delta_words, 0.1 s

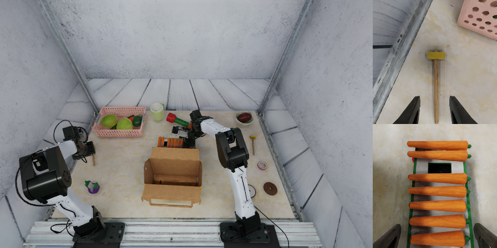R -28 827 581, -64 76 1, 2 1 100, 92. L -526 812 515, -20 87 46, 91 0 40, 39. Camera 875, 0 75 66, 100 -1 0

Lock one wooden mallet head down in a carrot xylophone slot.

R up 15 near 4 tipaway 1 ccw 1 open 1 L tipaway 0 open 1
